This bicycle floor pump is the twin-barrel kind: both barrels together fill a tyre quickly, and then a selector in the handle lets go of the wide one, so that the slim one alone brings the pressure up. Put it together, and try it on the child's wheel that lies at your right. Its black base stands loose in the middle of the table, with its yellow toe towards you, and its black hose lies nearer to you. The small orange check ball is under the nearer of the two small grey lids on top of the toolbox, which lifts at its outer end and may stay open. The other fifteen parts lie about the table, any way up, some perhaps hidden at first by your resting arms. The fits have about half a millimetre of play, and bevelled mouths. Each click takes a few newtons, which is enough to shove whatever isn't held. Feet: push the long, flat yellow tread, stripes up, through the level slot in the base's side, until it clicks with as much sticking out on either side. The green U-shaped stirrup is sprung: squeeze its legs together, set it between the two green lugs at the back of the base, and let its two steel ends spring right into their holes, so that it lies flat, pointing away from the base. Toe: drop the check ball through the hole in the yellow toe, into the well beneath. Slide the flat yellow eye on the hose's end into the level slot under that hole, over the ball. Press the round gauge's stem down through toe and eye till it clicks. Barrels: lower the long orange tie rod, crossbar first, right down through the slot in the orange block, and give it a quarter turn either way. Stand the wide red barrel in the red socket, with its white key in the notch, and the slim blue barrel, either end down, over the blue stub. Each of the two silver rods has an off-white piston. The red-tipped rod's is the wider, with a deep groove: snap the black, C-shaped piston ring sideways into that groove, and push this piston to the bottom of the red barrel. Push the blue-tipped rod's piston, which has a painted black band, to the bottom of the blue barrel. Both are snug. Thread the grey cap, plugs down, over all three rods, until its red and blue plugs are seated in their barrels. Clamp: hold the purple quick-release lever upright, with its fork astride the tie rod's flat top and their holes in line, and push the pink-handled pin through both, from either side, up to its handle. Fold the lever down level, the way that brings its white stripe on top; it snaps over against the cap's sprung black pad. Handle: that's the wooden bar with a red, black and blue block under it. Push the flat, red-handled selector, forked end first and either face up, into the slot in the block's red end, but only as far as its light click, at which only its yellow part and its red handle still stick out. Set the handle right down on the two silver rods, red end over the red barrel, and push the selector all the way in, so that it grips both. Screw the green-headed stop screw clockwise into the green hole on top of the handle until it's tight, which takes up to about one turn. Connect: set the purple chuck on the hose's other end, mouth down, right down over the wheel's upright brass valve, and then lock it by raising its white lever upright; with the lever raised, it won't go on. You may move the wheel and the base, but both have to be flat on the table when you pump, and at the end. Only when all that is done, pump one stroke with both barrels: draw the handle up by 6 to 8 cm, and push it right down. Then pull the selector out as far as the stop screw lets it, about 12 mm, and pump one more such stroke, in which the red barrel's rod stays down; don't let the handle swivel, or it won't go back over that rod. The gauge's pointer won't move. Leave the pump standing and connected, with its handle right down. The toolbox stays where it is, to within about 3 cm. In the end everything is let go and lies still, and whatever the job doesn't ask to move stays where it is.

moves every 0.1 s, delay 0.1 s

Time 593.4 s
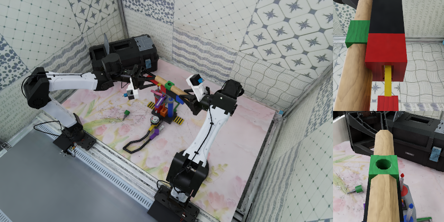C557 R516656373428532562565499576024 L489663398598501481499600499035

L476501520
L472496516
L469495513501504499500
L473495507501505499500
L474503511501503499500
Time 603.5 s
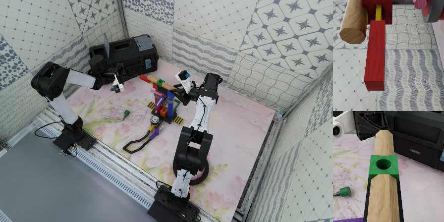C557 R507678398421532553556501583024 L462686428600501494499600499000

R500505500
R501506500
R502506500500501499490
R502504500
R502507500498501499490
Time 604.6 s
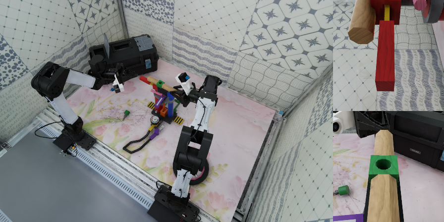C557 R507680398421531553556500583024 L462686428600501494499600499000

R503510499496502499490
R503510500496502499490
R503510500496502499490
R502510499496502499490
R503510499496502499490
R503510500496502499490
R502510500496502499490
R502510499496502499490
R502510499496502499490
R503510500496502498490
R503510500496502498490
R503510500496502499490
R503510500496502499490
R503510500496502499490
R502510499496502499490
R502510499496502499490
R502510499496502499490
R502510500496502499490
R502510499496502499490
R502510499496502499490
R502510500496502498490
R501510500495501498490 L505499496
R500509500495501497490 L511499492
R500509500495502497490 L513499490
R501509500494502497490 L514499491500500501500
R501509500494502497490 L511500495
R501509500494502497490 L509501498
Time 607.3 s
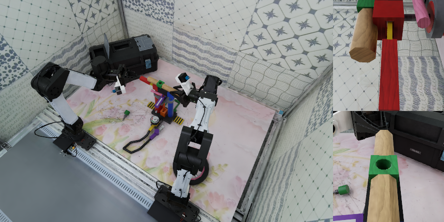C557 R507680398421531553556500583024 L466686424600501491499600500000

R501509500495502498490 L509501498
R501509500495502498490 L509502498
R501509500495502498490 L510502494
R500509500495502498490 L511502492499501501500
R500509500495502498490 L508502495
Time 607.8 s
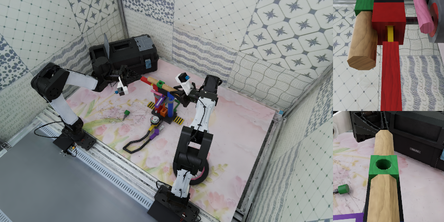C557 R508680398421531553556500583024 L469686423600501493499600501000

R500509500495502498490 L507502495
R500509500495502498490 L508502494
R500509500495502498490 L508502493
R500509500495501498490 L508502493499502501500
R500508500495501498490 L508502493
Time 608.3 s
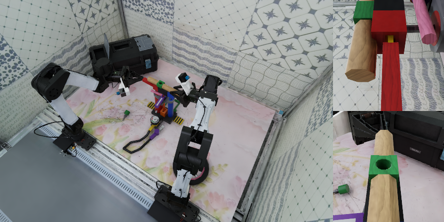C557 R508680398421531553556500583024 L471686422600501493499600501000

R500508500495501498490 L507502494
R500509500496501499490 L506502495
R500509501496501499490 L504502497
R500509501496501499490 L503502498
R500509501496501499490 L503502497
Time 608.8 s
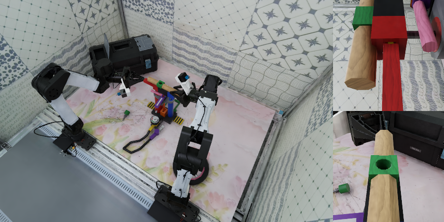C557 R508680398421532553556500583024 L472686421600501493499600501000

R500509501496501499490 L503502497
R500509501496501499490 L503502497
R500509501496501499490 L503502497
R500509501496501499490 L503502497
R501508501497501499490 L503502497
R500508501497501499490 L503502497
R500508501497501499490 L503501497
R500508501497501499490 L502501497
R500509501497501499490 L502501497
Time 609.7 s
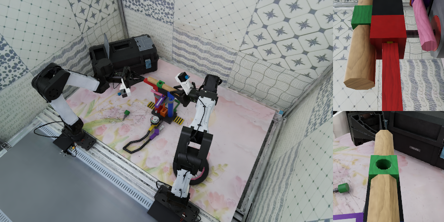C557 R508680398422533553556500583024 L472686421600502493498600501000

R500509501497501499490 L502501497
R500508501497501499490 L502501497
R500509501497501499490 L502501497
R500509501497501499490 L502501497
R500509501497501499490 L502501497
R500509500497501499490 L491502507499501499500
R500509500497501499490 L480503517499500499500
R500509500497501500490 L480503517
R502507500 L476506519495493500540
R502506499498501500490 L474509516490488502540
R502504499 L475511511486483504536
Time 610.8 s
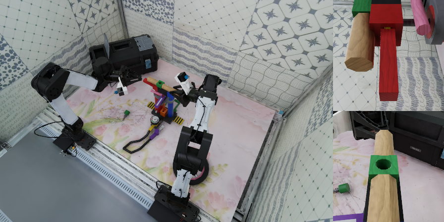C557 R507680398422533553556500583024 L467688423600503493497600496039

R502503499499500501490 L477507508484479505511
R502503499 L482506507483477506506
R502503499 L484511508480475508500
R502503499 L485517508478474509500
R502503499 L484520508477473510500
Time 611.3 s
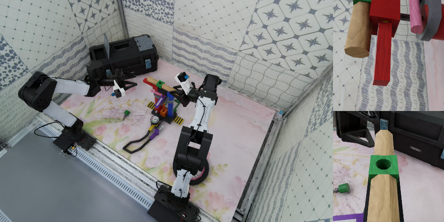C557 R507680398422533553556500583024 L462688420599510512492597479049

R502503499 L482522509477473510500
R502503499 L481522509477473510500
R502502499 L481523509477472510500
R501502499 L480524508477472510500
R501502499 L479525508478472511500
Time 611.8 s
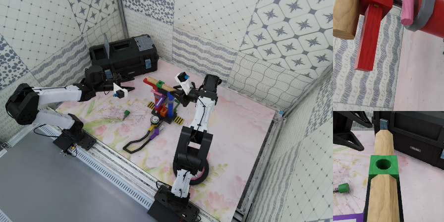C557 R507680398422533553556500583024 L459692417591527531489588455049

R501502499 L478523509478471511500
R501503499 L478520509479471510500
R500502499 L479513510480471509500
R500502499 L480509511482470508500
R500503499 L480507510482470507500
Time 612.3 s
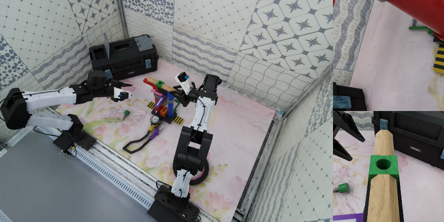C557 R507680398422533553556499583024 L454700414576550542491572432049

R501502499 L479508509483470507500
R501502499 L479508509483470507500
R501502499 L480508508483470507500
R501502499 L481510507483470508500
R501502499 L481511507483471508500
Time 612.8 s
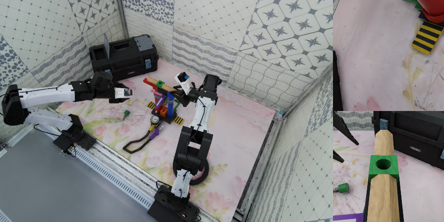C557 R507680398422533553556499583024 L450703411557568546502555416049

R500502499 L481511506483471508500
R500502500 L481510506483471508500
R499502500 L483509504484472508500
R500502500 L484509503484472508500
L484510502484473508500
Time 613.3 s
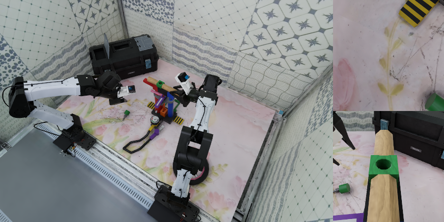C557 R507680398421532552555500583024 L446707409536584541520536409049

L484510503484472508500
L485510503485473508500
L487510503484473508500
L488511502484474508500
L489511501483474508500
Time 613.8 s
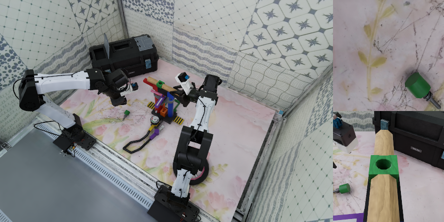C557 R507680398421532552555500583024 L443711407516594529540521411049

L489511501483474509500
L491511502483474509500
L492511502483474509500
L494512502482475509500
L495511503482475510500
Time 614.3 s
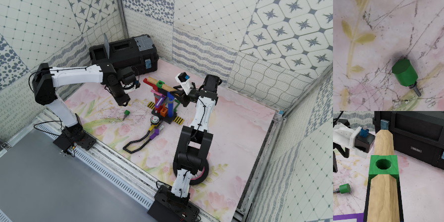C557 R507680398421532552555500583024 L442715407500600510561508421049

L498511504482475510500
L500511505482476510500
L500511505483477510500
L499510505484479510500
L498508504486481509500
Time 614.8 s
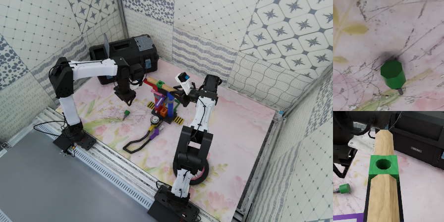C557 R507680398421532552555500583024 L446719408490599488577500437049

L497507503487483509500
L497507504487484509500
L497507504487484509500
L495507504489486508500
L492506503492489507500
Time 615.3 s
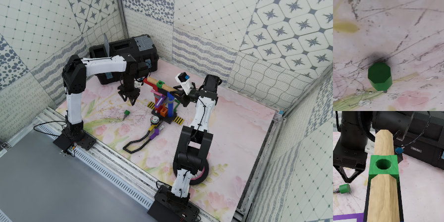C557 R507680398421532552555500583024 L449721409488596473586497449049

L490504502495492506500
L490503503497494505500
L491503505498495505500
L491504505498495505500
L491504505498495505500
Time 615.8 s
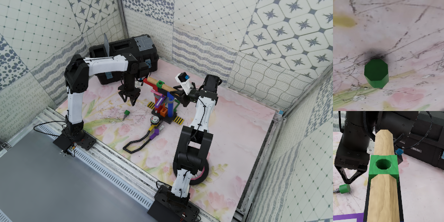C557 R507680398421532552555500583024 L449721408487595470588497452049

L491504505498495505500
L491504506498496504500
L491504506498496504500
L491504506498496504500
L491504506498496504500
L491505506498496505500
L493504505499497504500
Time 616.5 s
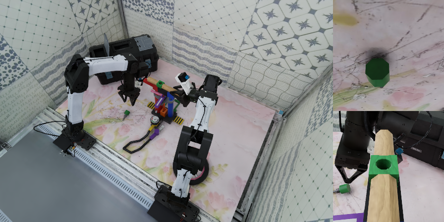C557 R507680398421532552555500583024 L448721409487594469588497454049

L494504504499498504500
L494503503499498503500
L494503503499498503500
L494503503499498503500
L494503503499498503500
L494503503499498503500
L495503503499498503500
L496503502500498503500
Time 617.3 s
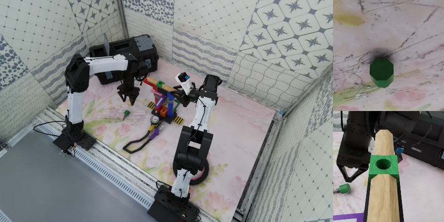C557 R507680398421532552555500583024 L447721409486594468589498455049

L498501502
hold
hold
L497514496
L495526492
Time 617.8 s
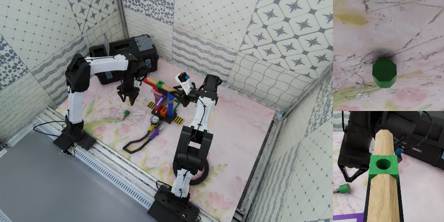C557 R507680398421532552555500583024 L447722409486593467590498456049

L494535490
L498530493
L503525497503500496500
L505521498504500496500
L504519497503500497500
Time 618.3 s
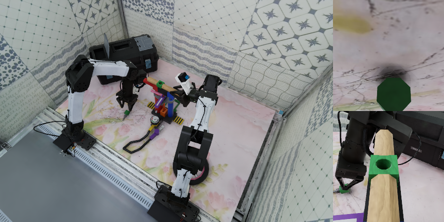C557 R507680398421532552555500583024 L443733406483592466590501457049

L504516497503500497500
L503514498503500498500
L502512498
L502511497
L502512497
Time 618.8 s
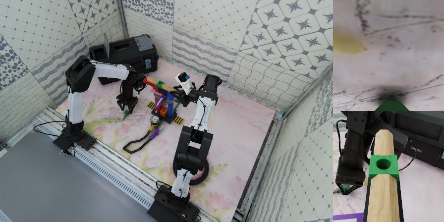C557 R507680398421532552555500583024 L443737405484593467591500457049

L501512496
L501510497
L501508497
L501506498
L500506497
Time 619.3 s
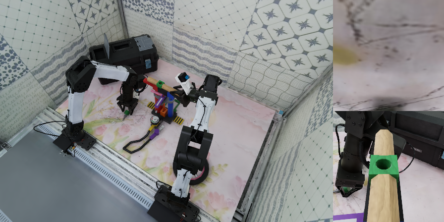C557 R507680398421532552555500583024 L443739404485593468591500458049

L500506497
L500505497
L500505497
L500505497
L500505497
L500505497
L500505497
L500504498
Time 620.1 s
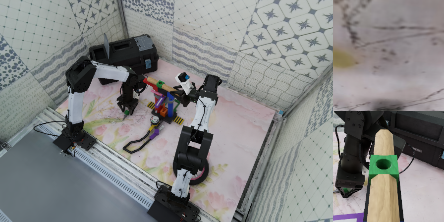C557 R507680398421532552555500583024 L443739404485593468590500457049

L500502499
hold
L500501500500500500460
L499501500500500500460
L499501500500500500469
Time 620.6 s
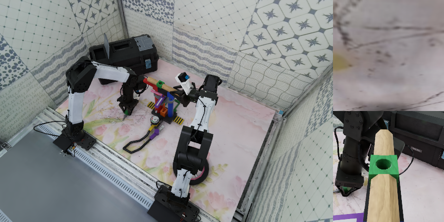C557 R507680398421532552555500583024 L443740404485594468590500457025

L499501500499500500475
L499501500499500500475
L499501500500500500475
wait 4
L499482500
L498464500
L498456500
L500452501
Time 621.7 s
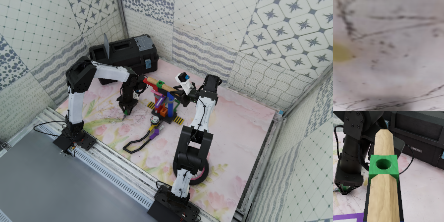C557 R507680398421532552555500583024 L443736404484593467590500457025

L497443497504500495490
L494436492508500492490
L492425488513500488490
L492420487516499485490
L492421488517499485490
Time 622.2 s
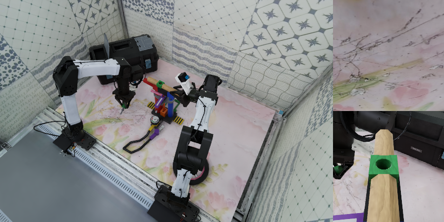C557 R507680398421532552555500583024 L443714401496598478590493456025

L492424490518498486490
L499428494520498486490
L503431496521497486490
L511437500522497486490
L517442503524496487490
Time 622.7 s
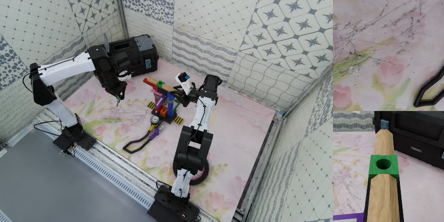C557 R507680398421532552555500583024 L445689397515599500587487453025

L525449507525495487490
L531452511526494487490
L535458516526494488490
L541463519526493488490
L535471519522494490490
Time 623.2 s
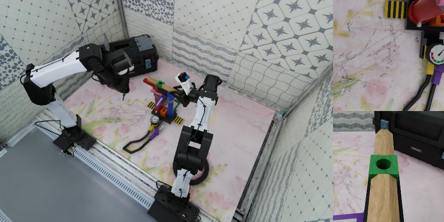C557 R507680398421532552555500583024 L456675396525593526586491450025

L536470519522494489490
L539467520523494487490
L537467518522495487490
L539466518522496487490
L541464518523495487490
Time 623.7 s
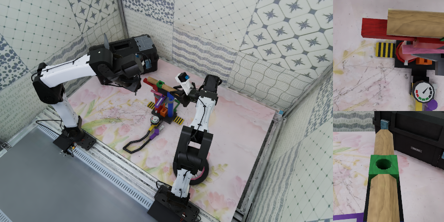C557 R507680398421532552555500583024 L469671399529584546586497450025

L537464517521496487490
L538464516522496486490
L535465517521496487490
L535463516521497487490
L527467513517497489490
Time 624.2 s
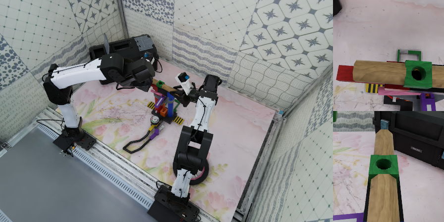C557 R507680398421532552555500583024 L483666402535570562587500451025

L521473515513497491490
L518475516510498492490
L517478517508498492490
L514480515507498493490
L512481516506498493490
